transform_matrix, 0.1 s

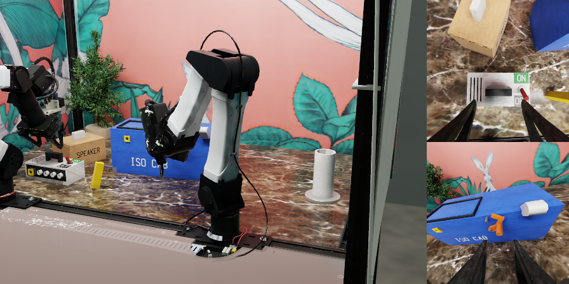R 264 -78 125, 96 14 -25, 9 -98 -19, 40. L 189 293 108, 48 -3 -88, -4 -100 1, 74. Camera -973 -642 518, 90 34 -27, 35 -94 0
right matrix: 0.267 0.088 0.960 0.264 -0.165 -0.977 0.136 -0.078 0.949 -0.195 -0.247 0.125; gripper: 0.040
left matrix: 0.875 -0.044 0.482 0.189 -0.036 -0.999 -0.026 0.293 0.483 0.006 -0.876 0.108; gripper: 0.074

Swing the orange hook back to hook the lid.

right matrix: 0.269 0.088 0.959 0.276 -0.161 -0.978 0.135 -0.075 0.950 -0.191 -0.249 0.119; gripper: 0.038
left matrix: 0.875 -0.044 0.481 0.189 -0.036 -0.999 -0.026 0.293 0.482 0.005 -0.876 0.108; gripper: 0.075
